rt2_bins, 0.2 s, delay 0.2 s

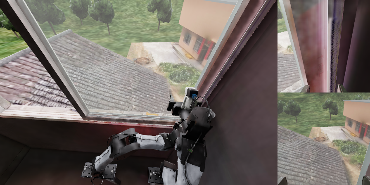R 258 -237 459, 100 -1 -4, -1 -100 1, 92. L 275 -351 206, 80 -60 -11, -60 -80 -1, 35. Camera -99 -54 841, 70 5 -71, 7 -100 0

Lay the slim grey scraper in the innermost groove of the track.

0 128 128 128 128 128 128 0 130 129 129 128 128 129 160
